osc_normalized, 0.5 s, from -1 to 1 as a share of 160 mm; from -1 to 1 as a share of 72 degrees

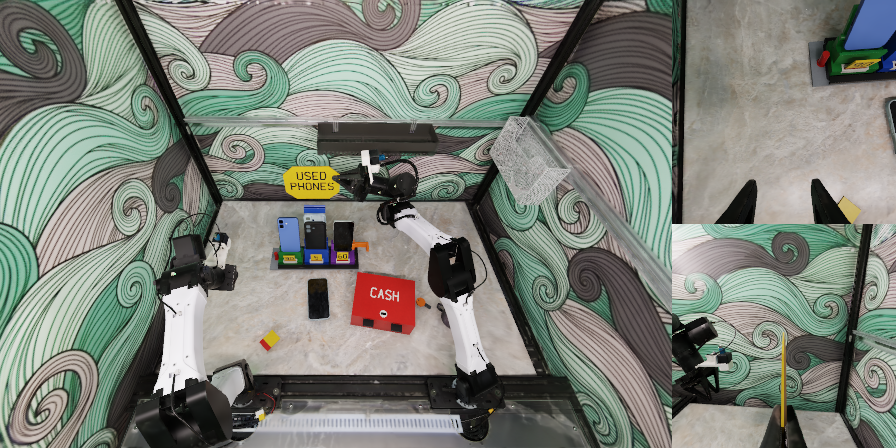R 477 56 377, -4 96 28, 100 2 6, 3. L 264 363 194, 53 -3 -85, -5 -100 0, 40. Camera -120 60 894, 64 0 -77, 0 -100 1

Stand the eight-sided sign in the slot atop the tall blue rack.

[-0.005, -0.001, -0.002, 0.000, 0.004, 0.002, 1.00, 0.000, 0.005, -0.005, -0.001, 0.005, 0.002, 0.14]
